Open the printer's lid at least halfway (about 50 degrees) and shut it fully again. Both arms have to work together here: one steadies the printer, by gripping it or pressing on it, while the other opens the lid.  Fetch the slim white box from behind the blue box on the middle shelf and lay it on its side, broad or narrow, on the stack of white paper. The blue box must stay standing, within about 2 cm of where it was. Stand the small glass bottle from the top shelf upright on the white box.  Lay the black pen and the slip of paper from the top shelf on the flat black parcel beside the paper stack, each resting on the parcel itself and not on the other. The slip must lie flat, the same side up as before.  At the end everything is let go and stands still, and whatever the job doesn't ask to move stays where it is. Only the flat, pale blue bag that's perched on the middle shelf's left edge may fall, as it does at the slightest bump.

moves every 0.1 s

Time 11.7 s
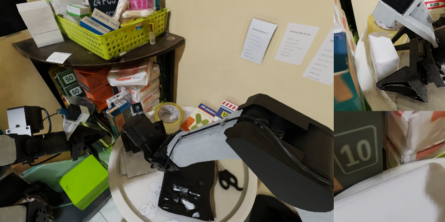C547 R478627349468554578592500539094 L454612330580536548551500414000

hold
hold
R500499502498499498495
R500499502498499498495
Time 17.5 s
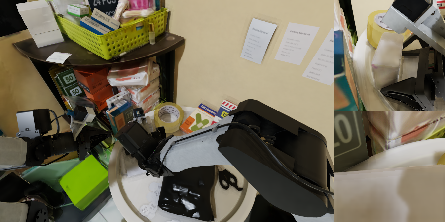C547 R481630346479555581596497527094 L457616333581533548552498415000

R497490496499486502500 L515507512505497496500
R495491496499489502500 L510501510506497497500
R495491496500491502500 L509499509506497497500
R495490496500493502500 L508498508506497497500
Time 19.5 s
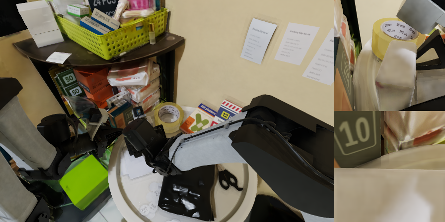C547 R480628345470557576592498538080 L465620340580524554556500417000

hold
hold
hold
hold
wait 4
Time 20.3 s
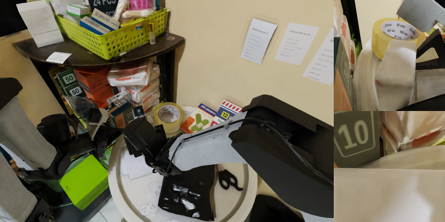C547 R480628345470556577593499537080 L465620340580524554556500417000

hold
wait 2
L510499501
L520498504500501500500
L519498506
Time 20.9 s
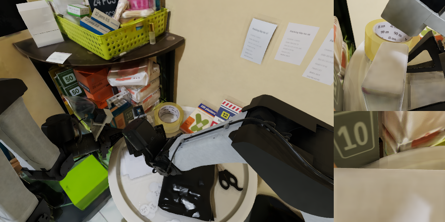C547 R480628345470556577593498537080 L469620339582525552554500416000

L509498509
L502499511
L502500510
L503495510
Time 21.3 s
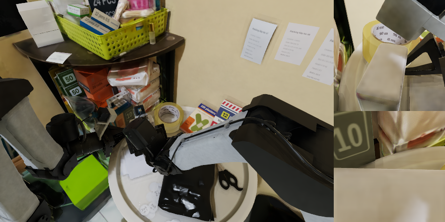C547 R481627346471556578593498536080 L471621340581525553554499416000

R498501499 L504491509
R497501498 L504488509
R497501498 L503485510
R496501497 L503483512
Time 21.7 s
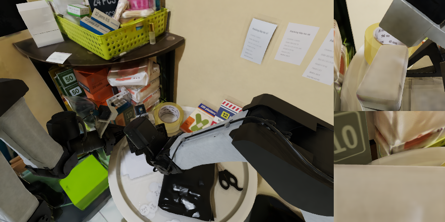C547 R481627347472556578594498535080 L471619341581525553555499417000

R496501497 L502484513
R495501496 L502486514
R495501496 L501488514
R495501496499497500490 L500490515
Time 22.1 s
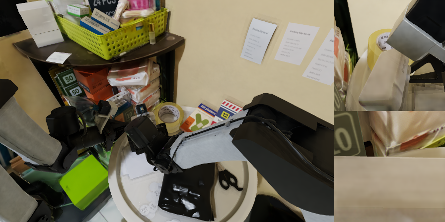C547 R482627347473555579594498534080 L472616343581525553555499416000

R494501495499497500490 L499490516
R493501494499497500490 L499490515
R493501494499496500490 L498490515
R492500494500496500490 L497491516
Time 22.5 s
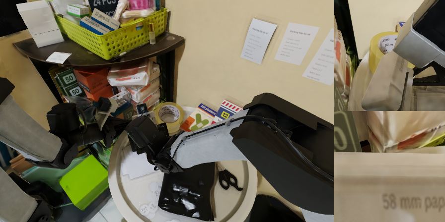C547 R483628348474556579594498533080 L472615344582525552554499416000

R492500494500496500490 L496492516
R492500495500496500490 L496494515
R492500495500496500490 L497496511
R492500495500496500490 L499498508
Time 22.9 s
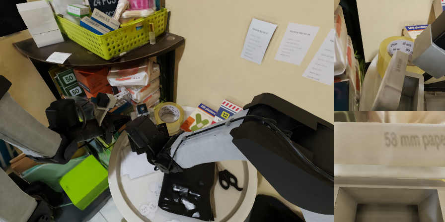C547 R483628347473556578594498533080 L470613348581524554556500417000

R493499495500497500490 L500499505
R493499496 L501500504
R494499496 L500500500
R494499496
R494499496
R494499497
R494499497
R494499497
R494499497
R494499497
R494499497
R494499497
R494499497
R494499497
R494499497 L495500498500493500500
R494499497 L489501496500486500500
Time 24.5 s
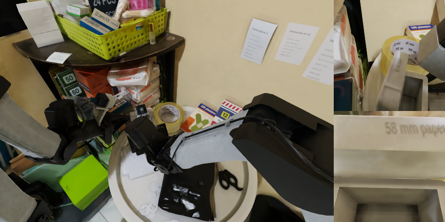C547 R482628346472556578594498535080 L469614347578524557559500419000

R495499498 L490503498500483500500
R499498501 L494502504500484500500
R503498505 L502496510502489499500
R504498505 L507495510502494499500
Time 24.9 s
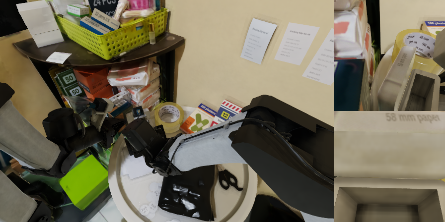C547 R480628345470557577593498537080 L467616347568526568571500429000

R503498505 L511494508502498499500
R503499504 L515493506
R502498503 L514493505502502499500
R500499502 L512493504502503498500
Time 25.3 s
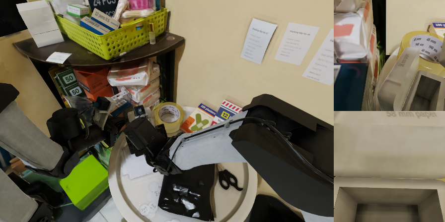C547 R481628346472556578593497536080 L468616348565527571574500432000

L512494499502510498500
L513494495502517498500
L514495491502523498500
L515497488502527498500
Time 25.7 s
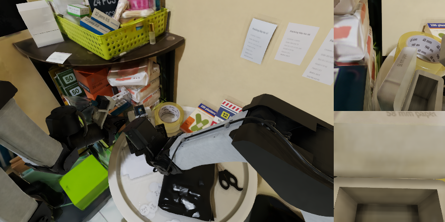C547 R481628346472556578593497536080 L468616348570526566569499427000

L516498484502524499500
L518500480502521499500
L518502478501520499500
R498500499 L516504479500520498500
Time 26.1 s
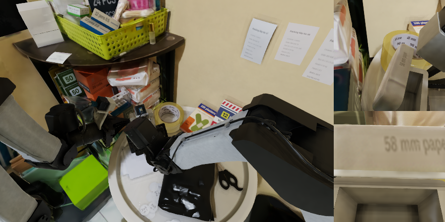C547 R482628347472556578594497535080 L469616346578525557559500419000

R497500498 L515506481500518498500
R496500498 L513506484501516498500
R496500497 L512503490502512498500
R496500497 L511500495504510498500
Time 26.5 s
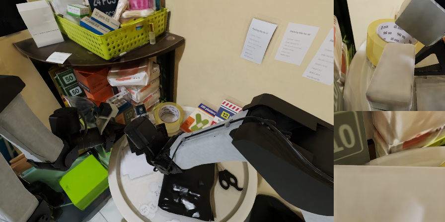C547 R482628347473556578594497535080 L471621343582528550553497416000

R496500498 L512499495505510497500
R496500498 L512500493506510497500
R496499498 L511502493505509498500
R495499498 L511505493504508498500
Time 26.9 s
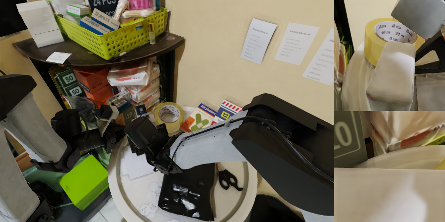C547 R482628347474556578594497534080 L471622343583526550552499414000

R494499498 L510504493502508498500
R494499497 L510503493501508499500
R494499497500498502490 L502499491501507499500
R494499497500498502490 L494497489502507499500
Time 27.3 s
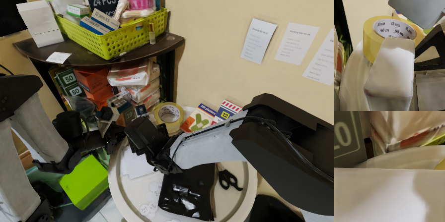C547 R482628347473556578594496535080 L471623342583525549551499414000

R494499497500498502490 L488496486501507499500
R496499498 L485495485501506499500
L485493485501506499500
R507501504 L485493486501505499500
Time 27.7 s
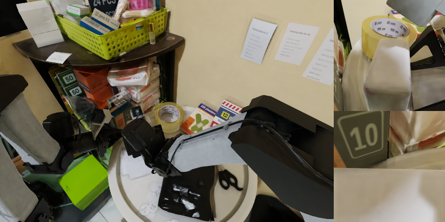C547 R478627344468555577592499539080 L466622339585524547548500412000

R510502506500503498490 L477488489500504499500
R509502505500503498490 L469484492499504499500
R508502505500503499490 L473486494499504499500
R508502505500503499490 L473485496497504499500
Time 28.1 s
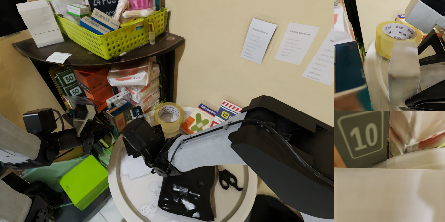C547 R478627344468555577592499539080 L457616340584523549549504413000

R508502504500503499490 L471486493495504499500
R507502503 L470479499493498501500
R506502502 L474474503492494502500
R506502502 L482474505490491504500
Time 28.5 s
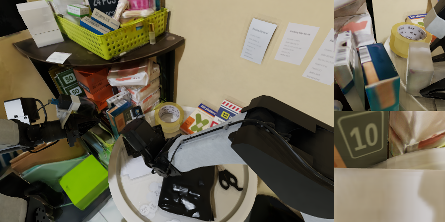C547 R478627344468555577592499539080 L447609342581527552553504415000

R505502502 L482475511488486506500
R505502502 L478475518488482507540
R505502502 L476474521487479508540
R505502501 L482484516489484505529
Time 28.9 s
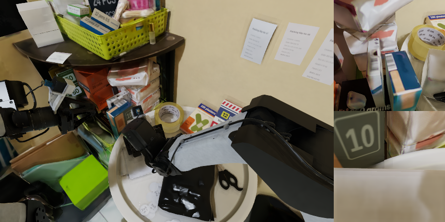C547 R479627345469555577592499538080 L442600347570537561564505424040

R503502500 L488493508491489502505
R502502499 L493501501492494500500
R501502498 L496501500495497499500
R501503498 L498498500497498499500
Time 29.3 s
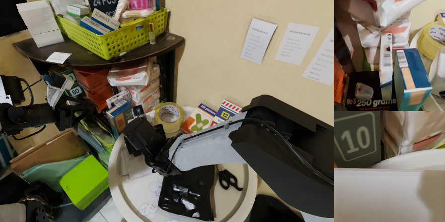C547 R479627345469555578593499537080 L440600348565541563569501428043

R501502498 L498496501
R501502498 L498496501
R500502498 L498495501
R501502498 L499495501
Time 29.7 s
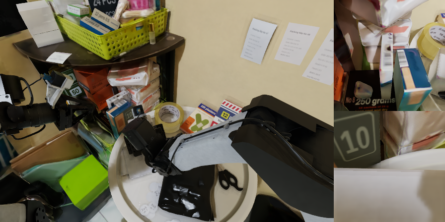C547 R479627346469555578593499537080 L439600348565542563570499428043

R501502498 L500497501
R501502498 L500498500
R500502499
hold
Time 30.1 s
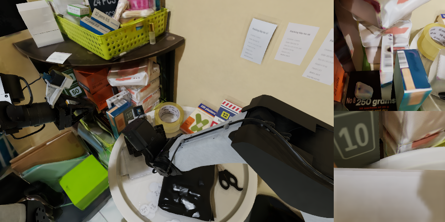C547 R480627345470555578593499537080 L439599348565542563570499428043

hold
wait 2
R500500500500500500515 L507500514505500499500
R499500500500500500515 L513500528509499498500
R499500500500500500511 L513501529509499498500
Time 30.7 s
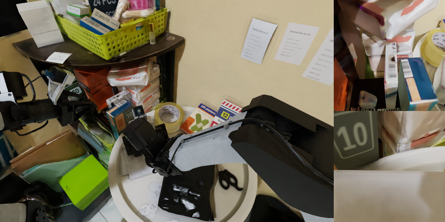C547 R480627345470555578593498537093 L441598353566538565569502428043

L517513527506499497500
L520519524504498496500
R501488497 L525526520500499497500
R502475494 L526527517498500498500
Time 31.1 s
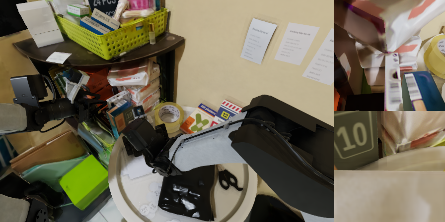C547 R480627345470556578593498537093 L449604359568535564568500427043

R506464486 L517516514
R509454480 L511510511500499500500
R511456475 L506504509
R515462477499497498492 L504503507
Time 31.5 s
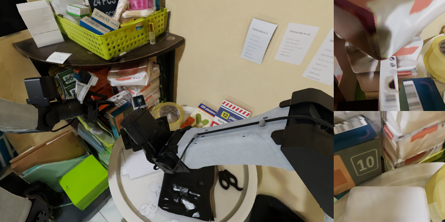C547 R481612342468552579593501537092 L452606361569535563568499427043

R520468482498496496492 L503503506
R521476487497495495484 L501504504
R520475498498492496484 L501505504
R520476508498489496484 L501505504
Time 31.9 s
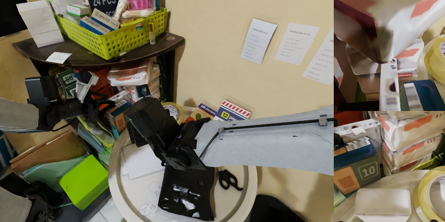C547 R486601340465551579592502539071 L453606362569535564568499427043

R523476516498487496484 L501505504
R521474517499485496484 L501504503500500501492
R516470515500483497484 L501501502500500501492
R511466514500481498489 L501499501500500501484
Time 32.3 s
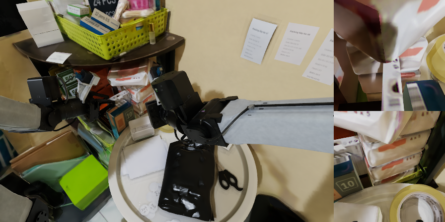C547 R494594349461552576589500546048 L453607363568535564568500427034

R503472507500484499494 L500500500500500500484
R503469508501484500500 L500501499500500500484
R505469508501483500500 L500501499500500500486
R509464512501482500500 L500501499500500500488
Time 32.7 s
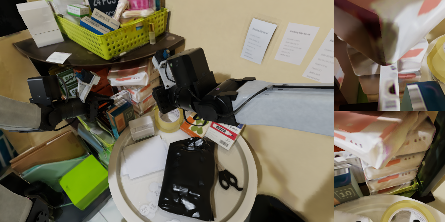C547 R497586355453551572584500555045 L453607363568535564569500427019

R508469508501486500500 L500501499500500500492
R506466507501486501500 L500501499500500500492
R504466506501485500500 L500501499500500500492
R505462511501484500500
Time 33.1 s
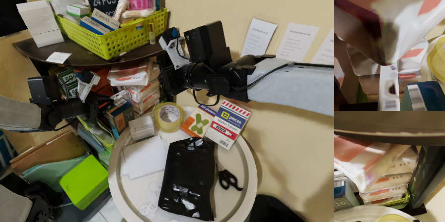C547 R501575362447548569579500561045 L453607363568535564569500427019

R505461516501486500500
R502468517499488499500
R496478515496488497500
R493484513494490496500 L500502498
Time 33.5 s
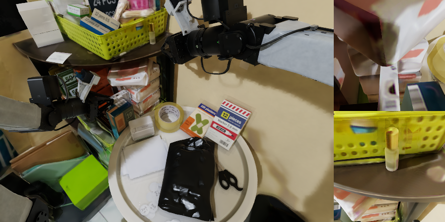C547 R502558371441543569576499566045 L453607363568535564569500427019

R493484514493492496500 L500502498
R494482514493493497500 L500502498
R496493507493494497500
R499508498493494496500 L498499494498501500490
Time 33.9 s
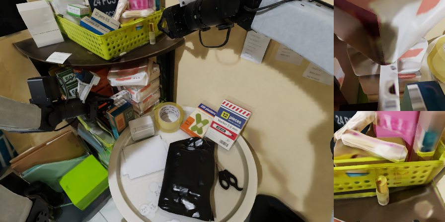C547 R500547378440542568574499567045 L453607363568535564569501427019

R500520492492495495500 L497496489496502500490
R498520493493495496500 L489494478494503500490
R497515495495495498500 L483492469494504499490
R496512496496495498500 L476485466494503500490
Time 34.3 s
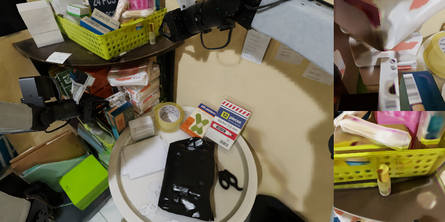C547 R501550377440547565573500568045 L449605358568538563569498428019

R497509497497496499500 L477480464493503501490
R499505498 L487482470494504500490
L489474476495505501490
R500497500 L489467480495505502490
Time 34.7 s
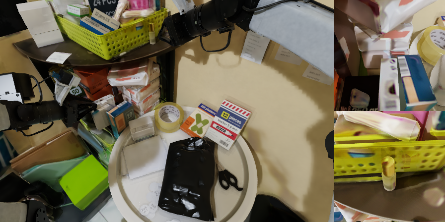C547 R500553376438549561571501570045 L442600351566543561569496428019

R500497500 L486461481496503503490
R500497500 L492469482497503501490
R500498500 L496475482497504500490
R500497500 L497480484497503500490
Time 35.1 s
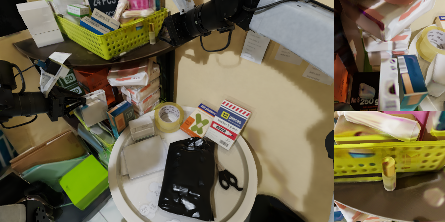C547 R500553376438549561571501571045 L438592348565547560569498428019

R500498500 L494476488
R500498500 L494474490
L496475491501502500490
L498477491
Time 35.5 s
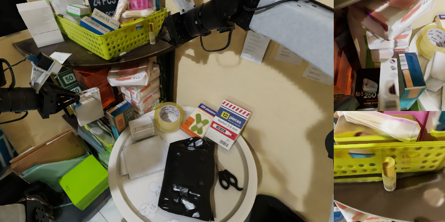C547 R500553376438549561571501571045 L435588347563549560569498428019

L500478492502503499490
L499478492
L499478493502502499490
L499477493
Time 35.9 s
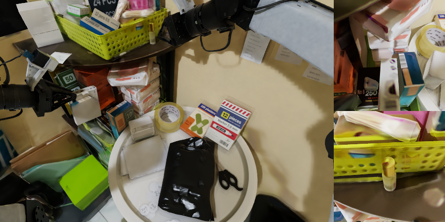C547 R500553376438549561571501571044 L434586346563550559569499428019

L500480494502502499490
L501483494502502499490
L502485494502502498490
L502486495502501498490
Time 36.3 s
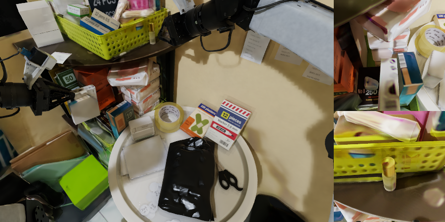C547 R500553376438549561571501571044 L434585346563551559569499427019

L502485496503501498490
L502485496503501498490
L502486496503501498490
L502490498
